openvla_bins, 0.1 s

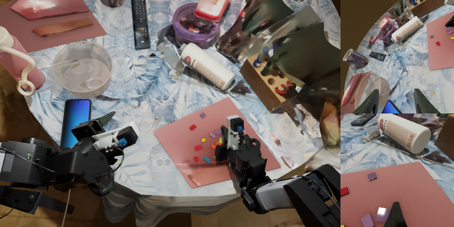R 162 49 902, -23 -67 70, 97 -19 14, 0. L -124 25 687, 45 -52 72, 46 83 31, 50. Camera 856, 8 -38 -92

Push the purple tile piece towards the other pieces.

125 128 127 129 128 128 0 135 136 129 134 128 134 123
